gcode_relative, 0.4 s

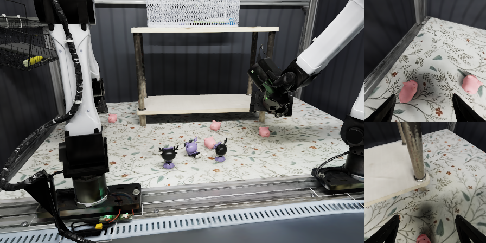R 324 -227 87, 78 -33 -53, -40 -92 -3, 81. L 416 407 72, 75 36 -56, 42 -91 -1, 83. Camera -445 175 364, 92 -12 -37, -13 -99 0

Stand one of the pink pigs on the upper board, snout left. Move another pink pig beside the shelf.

T1 G91 G1 X-17.0 Y24.9 Z-12.5 A-0.4 B0.0 C-4.4 S76.5
T2 G91 G1 X2.2 Y16.2 Z-1.7 A-2.4 B2.7 C4.1 S77.5
